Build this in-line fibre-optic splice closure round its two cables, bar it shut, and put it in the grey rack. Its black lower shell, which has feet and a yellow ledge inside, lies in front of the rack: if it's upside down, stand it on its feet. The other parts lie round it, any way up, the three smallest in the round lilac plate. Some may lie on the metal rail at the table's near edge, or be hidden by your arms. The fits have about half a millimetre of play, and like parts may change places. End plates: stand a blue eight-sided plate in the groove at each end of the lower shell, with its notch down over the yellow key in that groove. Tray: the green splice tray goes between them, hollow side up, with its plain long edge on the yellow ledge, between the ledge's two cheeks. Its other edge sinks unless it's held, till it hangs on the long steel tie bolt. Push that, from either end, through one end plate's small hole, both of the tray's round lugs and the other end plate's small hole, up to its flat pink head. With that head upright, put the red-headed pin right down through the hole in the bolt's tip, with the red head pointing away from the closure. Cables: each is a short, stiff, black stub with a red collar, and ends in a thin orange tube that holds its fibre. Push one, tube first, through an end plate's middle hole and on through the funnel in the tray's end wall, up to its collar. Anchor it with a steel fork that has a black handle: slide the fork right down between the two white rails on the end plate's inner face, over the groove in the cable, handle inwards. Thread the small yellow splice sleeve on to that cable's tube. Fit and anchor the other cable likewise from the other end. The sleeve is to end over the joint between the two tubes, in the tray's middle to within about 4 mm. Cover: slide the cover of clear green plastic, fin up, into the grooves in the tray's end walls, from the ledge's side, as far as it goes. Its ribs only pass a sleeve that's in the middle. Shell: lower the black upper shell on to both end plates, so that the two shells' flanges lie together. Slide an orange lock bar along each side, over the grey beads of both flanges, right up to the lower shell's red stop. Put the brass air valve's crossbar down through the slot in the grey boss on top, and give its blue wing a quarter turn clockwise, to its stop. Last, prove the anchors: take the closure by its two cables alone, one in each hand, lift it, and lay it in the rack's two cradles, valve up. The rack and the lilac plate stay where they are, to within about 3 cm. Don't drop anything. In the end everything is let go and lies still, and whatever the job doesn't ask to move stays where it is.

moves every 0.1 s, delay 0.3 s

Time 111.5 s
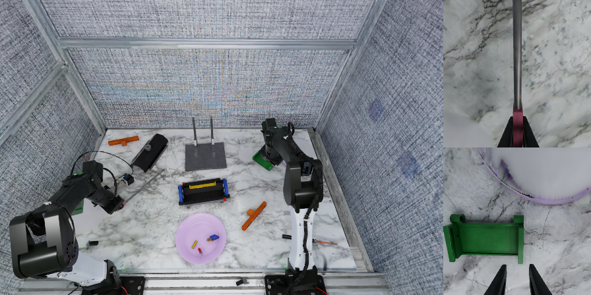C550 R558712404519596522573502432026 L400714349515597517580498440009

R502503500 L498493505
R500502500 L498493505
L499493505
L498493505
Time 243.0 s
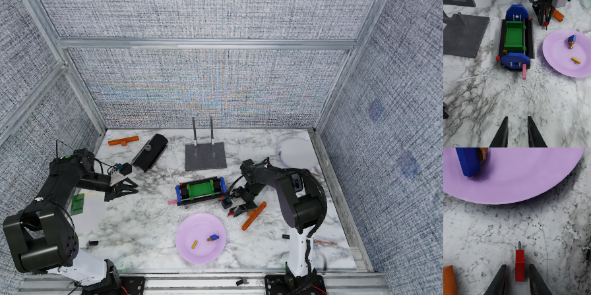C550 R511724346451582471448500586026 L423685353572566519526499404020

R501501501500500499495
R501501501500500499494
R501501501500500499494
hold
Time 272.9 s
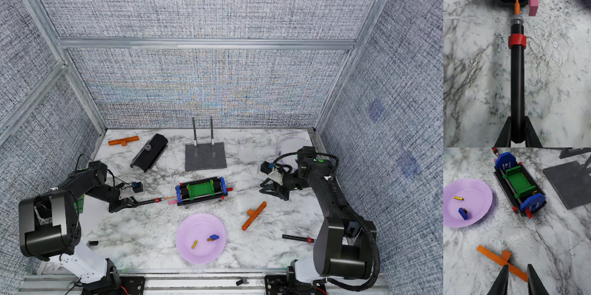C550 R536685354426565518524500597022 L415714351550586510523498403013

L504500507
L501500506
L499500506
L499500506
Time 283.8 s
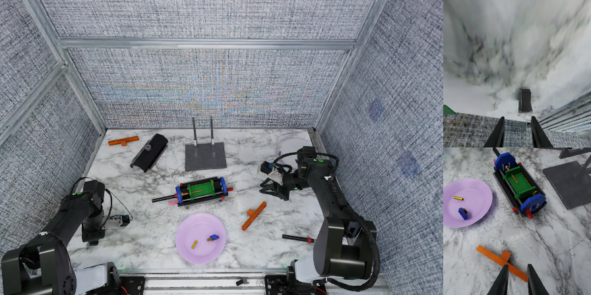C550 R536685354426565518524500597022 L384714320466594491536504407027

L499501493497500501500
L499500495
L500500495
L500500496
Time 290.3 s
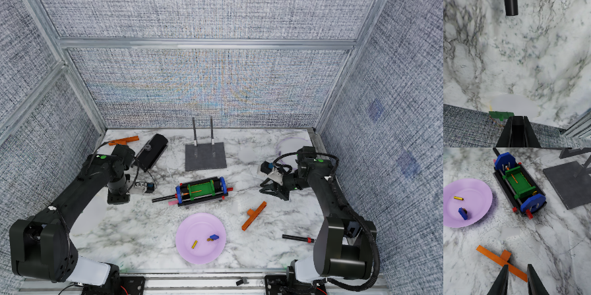C550 R536685354426565518524500597022 L412693348481598511517514402011

L579486516497492476490
L578491532496491477490
L579496537495491478490
L575500536495492480490
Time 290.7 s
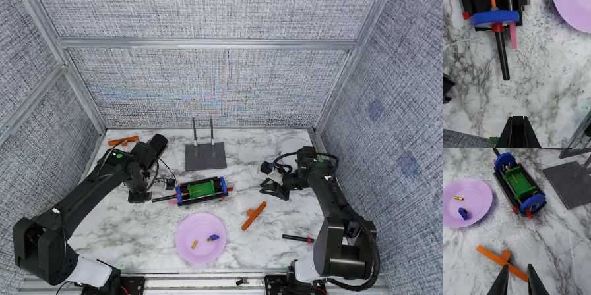C550 R536685354426565518524500597022 L436687347502599513516512402011

L571502534496493482490
L560508529497496486490
L551514525499499490490
L529516515500500493490
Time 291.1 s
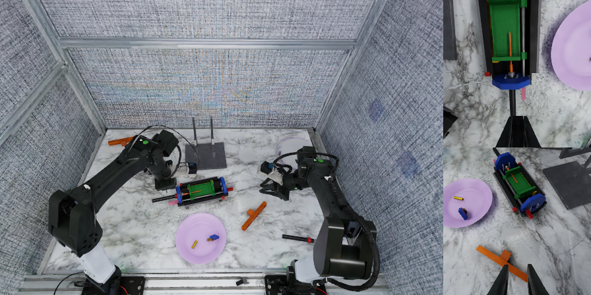C550 R536685354426565518524500597022 L455688357517598509523504403011

L513516508500500495490
L503511503501500495490
L500510500501500496490
L501503502502500496490
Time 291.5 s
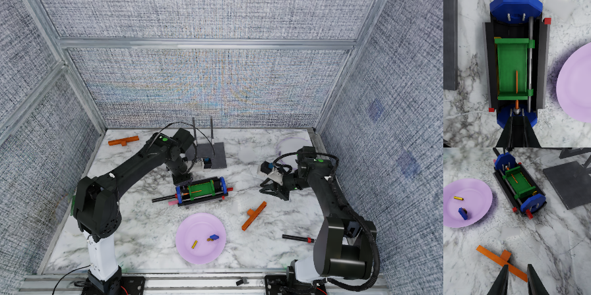C550 R536685354426565518524500597022 L470694365525597506525499403011

L503495504503500495490
L505490505504500495490
L505489504503500495490
L504490502503500496490
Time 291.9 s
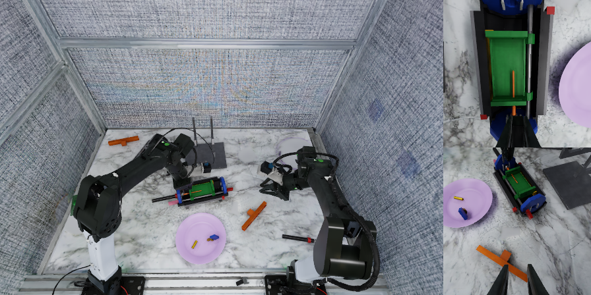C550 R536685354426565518524500597022 L469700364524597504526497403011

L503490502502500496490
L503490502502500496490
L503490502502500496490
L503490502502501496490
L503490502502501496490
L503490501502501496490
L503490501503500497490
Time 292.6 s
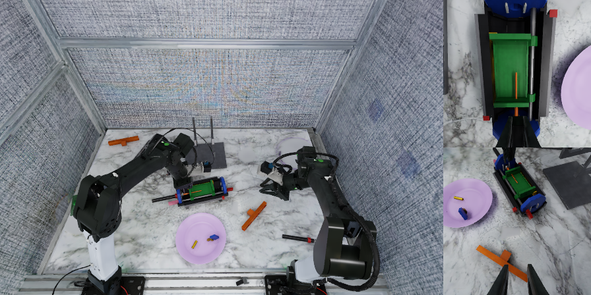C550 R536685354426565518524500597022 L469700365525597505526498403011

L503490501503500497490
L503491501503500497490
L503492501502500497490
L503493501502500497490
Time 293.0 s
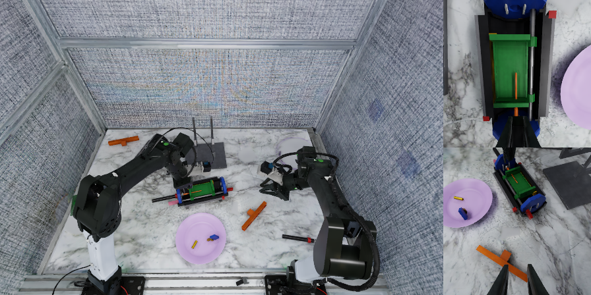C550 R536685354426565518524500597022 L469700365526597505525498403011

L503493501
L503493501
L503493500
L502493500
L502494500
L502494500
L502495500
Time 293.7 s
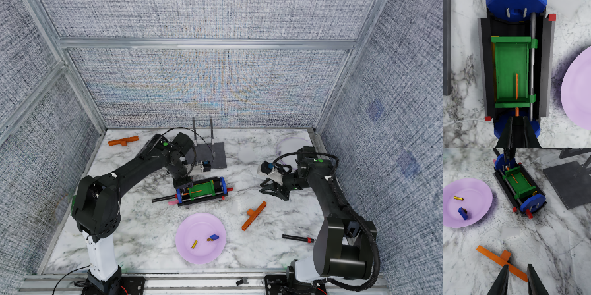C550 R536685354426565518524500597022 L469699365527596506525499403011

L502495500
L502495500
L502495500
L502495500
L502495500
L501496500
L501497500
L501497500
L501497500
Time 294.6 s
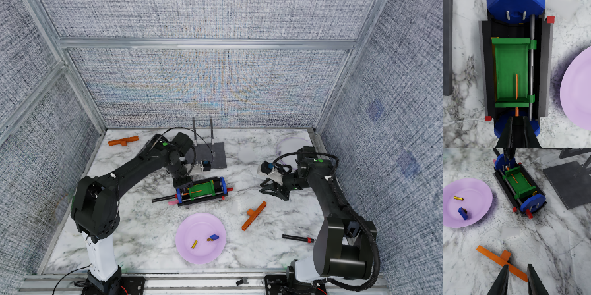C550 R536685354426565518524500597022 L470698365528596506525499403011

L501497500
L501497501
L501497501
L501497500
L501497500
L501497501
L501498501
L501498501
L498500500
L495502499
L493504499
L492504500
L493504501
L493504501
L494505501
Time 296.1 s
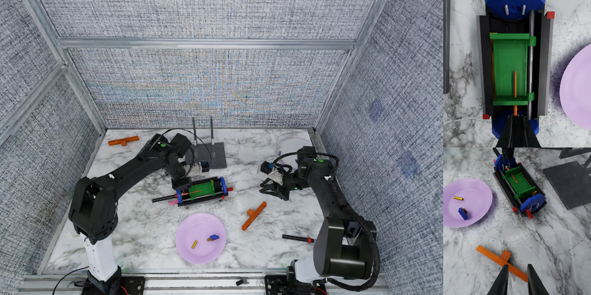C550 R536685354426565518524500597022 L468700364528596506526498403011

L496505501
L498505501
L500505502
L500503502
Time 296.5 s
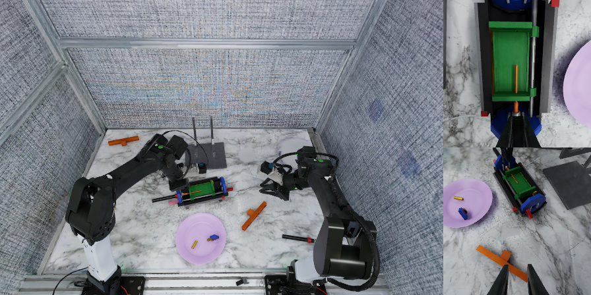C550 R536685354426565518524500597022 L466701364528596506527498404011

L500501502
hold
hold
hold
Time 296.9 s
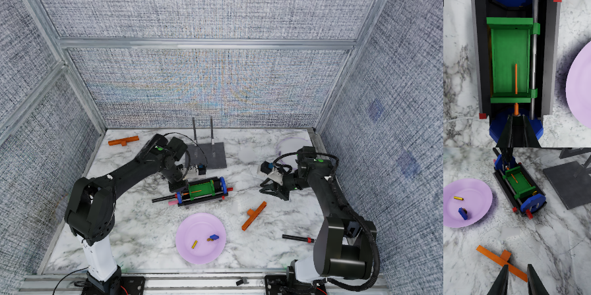C550 R536685354426565518524500597022 L465703364528596506526499403011

hold
hold
hold
L500502500500500501509
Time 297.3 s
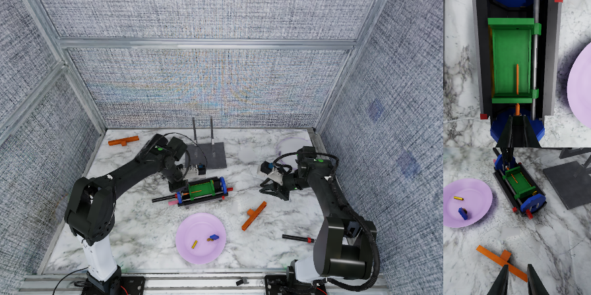C550 R536685354426565518524500597022 L465704364529596507526499403011

L500504500
L500506500
L499508500
L499509500
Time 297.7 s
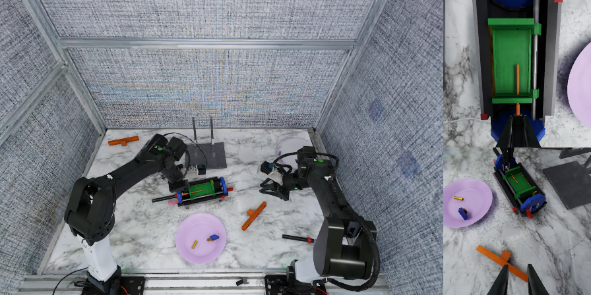C550 R536685354426565518524500597022 L465704364529596507525499403011

L500509500
L500509501
L500509501
L499510500
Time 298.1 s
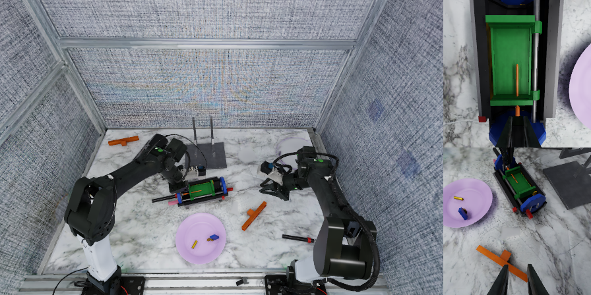C550 R536685354426565518524500597022 L465705364529596507525499403012

L499511500
L499512501
L499512500500500502500
L499510500
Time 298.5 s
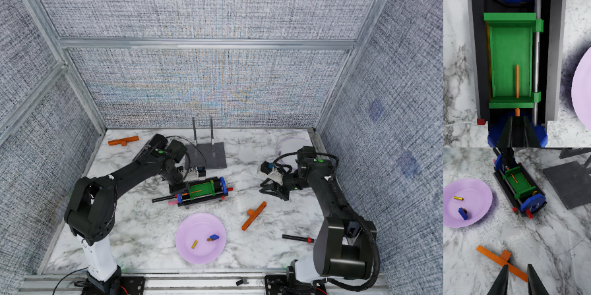C550 R536685354426565518524500597022 L465707364529595507525500403012

L499509500
L499507500
L499507500
L499507500
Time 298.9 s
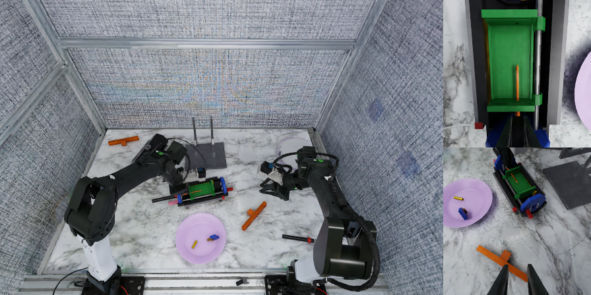C550 R536685354426565518524500597022 L465708364529595508525500403012

L499506500
L499506500
L499506500
L499506500
L499506500
L499506500
L498506501
L498506501
L498505501
L498505500
L499506500500500500500
L499506500500500498500
L500506499
L500505499500501499509
L498503498
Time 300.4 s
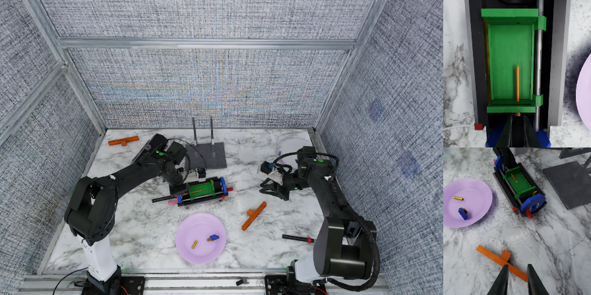C550 R536685354426565518524500597022 L465709364530595508525500403012

L498502498
L498502498
L498502498
L498502498
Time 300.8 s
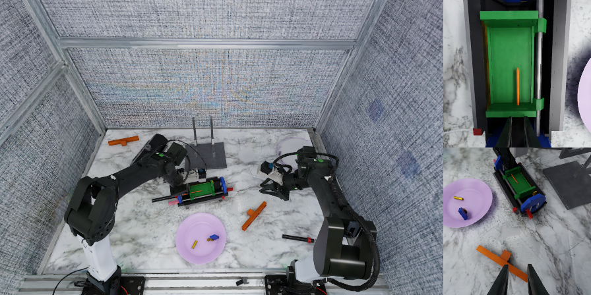C550 R536685354426565518524500597022 L466710364531595509525501403012

L498502498
L498502498
L498502498
L498502498
L498502498
L498502498
L500501499499500500514
L501500500500501500506
L502498501
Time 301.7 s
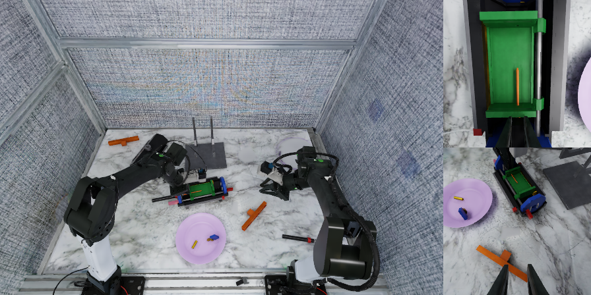C550 R536685354426565518524500597022 L466710364531595509524501403012

L503498502
L500487501
L496477500
L492459494499496500500
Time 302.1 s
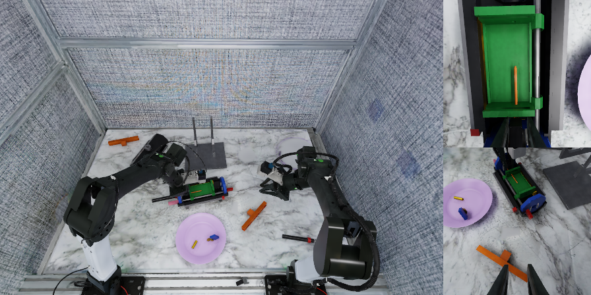C550 R536685354426565518524500597022 L465711364531595508523501403018

L488442490498493500500
L494443474493480502500
L502454459488469505500
L507475445483459509500
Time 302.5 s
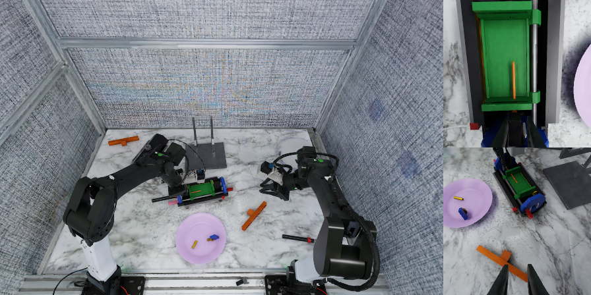C550 R536685354426565518524500597022 L464708363529595506524499403018

L514488439481455511500
L515498436484450514500
L514505434487447516500
L514511435493451517500
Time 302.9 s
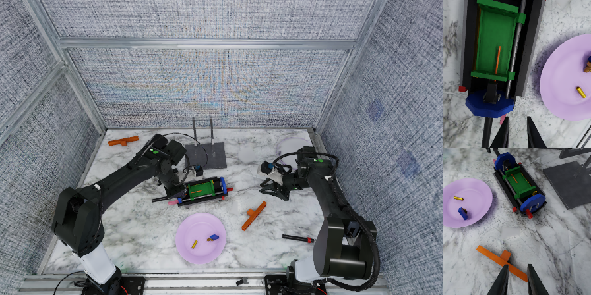C550 R536685354426565518524500597022 L464697351523597503547492412018

L515515439498456516500
L512518452502468511500
L511520462504478507500
L509520480505486502500
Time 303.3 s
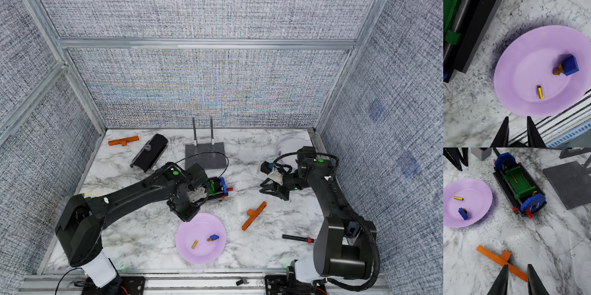C550 R536685354426565518524500597022 L471702329505600495578492438018

L510518492505491499500
L510514501505494497500
L510512504505496497500
L508506505504497497500
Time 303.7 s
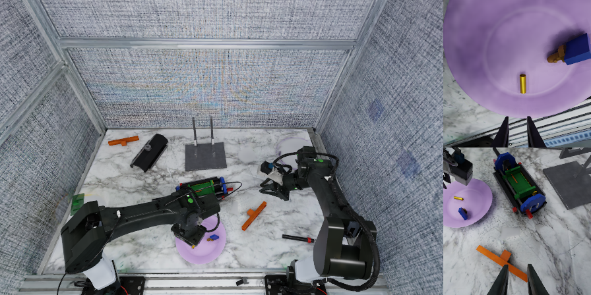C550 R536685354426565518524500597022 L473711315495600494588501452018

L507502504503498498500
L506499503503498499500
L505498502502498500500
L504498501
